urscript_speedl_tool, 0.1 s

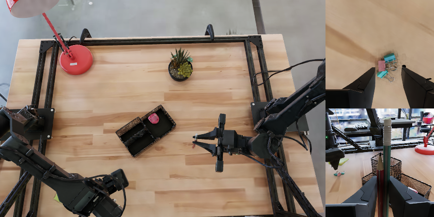R 110 690 117, -98 13 14, 14 2 99, 11. L -198 819 -33, 1 100 0, -89 1 -46, 27. Camera 869, 1 95 31, 100 -1 0

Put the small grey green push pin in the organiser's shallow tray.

speedl(in_tool([0.000, 0.000, 0.000, 0.00, 0.00, 0.00]), a=5) # right
rq_move(255) # right
speedl(in_tool([-0.003, -0.002, 0.105, -0.02, 0.04, -0.03]), a=5) # left
rq_move(170) # left
